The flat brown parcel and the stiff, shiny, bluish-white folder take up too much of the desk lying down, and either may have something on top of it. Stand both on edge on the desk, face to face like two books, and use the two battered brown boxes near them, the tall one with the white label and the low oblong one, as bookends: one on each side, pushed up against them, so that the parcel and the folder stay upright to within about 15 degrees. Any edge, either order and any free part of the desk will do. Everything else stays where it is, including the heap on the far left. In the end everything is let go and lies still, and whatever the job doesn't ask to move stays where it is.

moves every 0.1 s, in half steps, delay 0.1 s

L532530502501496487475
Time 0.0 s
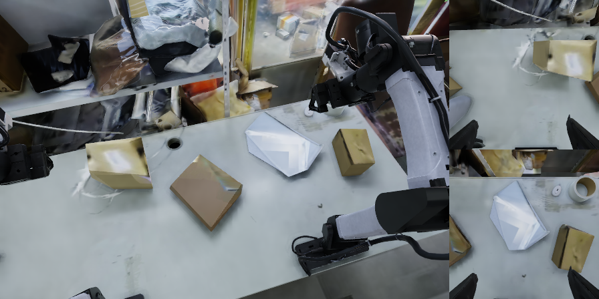C556 R564626369485589544596502530092 L397624321487587547597502524092

L566558504504494476475
L592574504506490466487
L603568502509488458500
L606566501510484456500
L606568501509484454500
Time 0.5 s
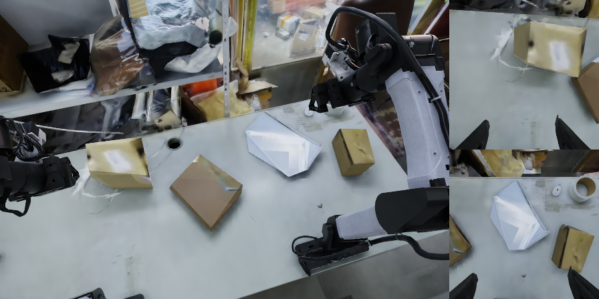C556 R564626369485589544596502530092 L410638322499589546596488526067

L607570498507484453500
L606570497508482451500
L606572495504484450500
L607572493502484449500
L607572493498484447500
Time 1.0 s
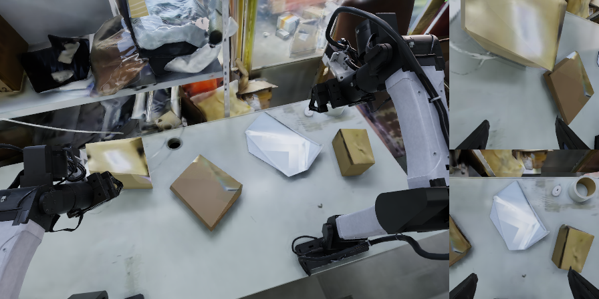C556 R564626369485589544596502530092 L431656323519584551588462530067

L606572491497484446500
L605572488495484446500
L605572483493486445500
L604572475491486444500
L602572465491486444500
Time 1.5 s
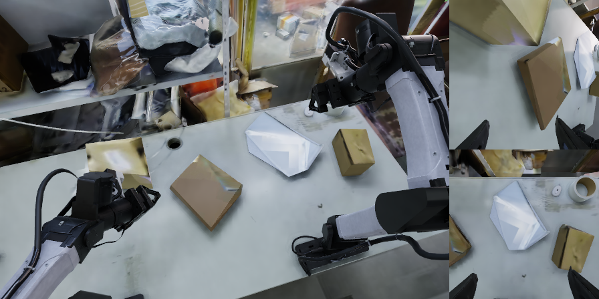C556 R564626369485589544596502530092 L452673323541572555570436532067

L597568456489486443500
L587566452486486446500
L573566481483486463500
L563566511481486479500
L533544520484486491500
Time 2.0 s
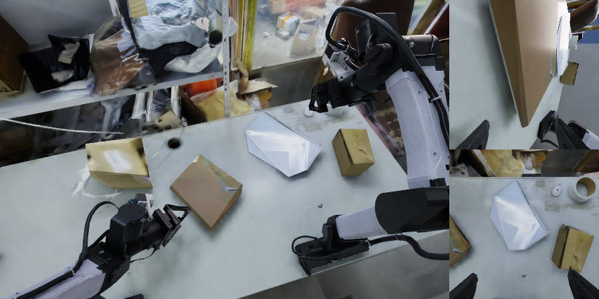C556 R564626369485589544596502530092 L473686318562555557545417532067

L510522513489488495500
L505490515500492496500
L505486513503496497500
L506488511
L506488511
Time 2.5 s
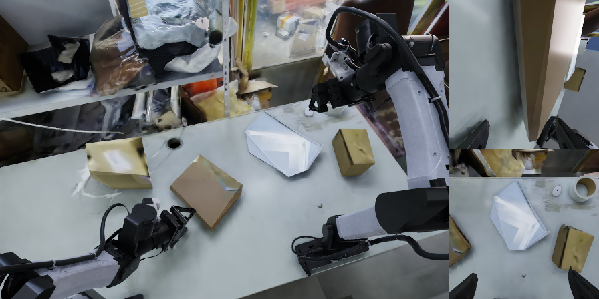C556 R564626369485589544596502530092 L475691318560558555542419540067

L506488511
L507488509
L507488509
L507488509
L509488510
L507488509
L506488511
L506488511
L506488511
L506488511
L506488511
L506488511
L507488509
L504492506
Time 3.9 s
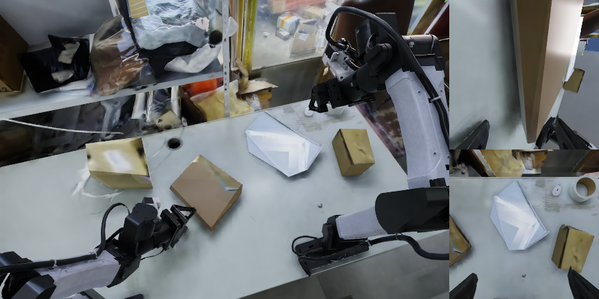C556 R564626369485589544596502530092 L475691319560558556542418539067

L503494503
L503494503
L503494503
L503494503
L503494503
L509496510503500497500
L515502517507500494500
L516510518504500495500
L512520512502500496500
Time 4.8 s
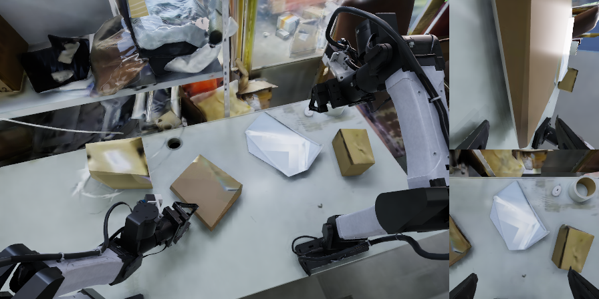C556 R564626369485589544596502530092 L477690321561553559539415536067

L514516513502500496500
L514514513502500496500
L516512513502500494500
L515508515505500493500
L514510513504500495500
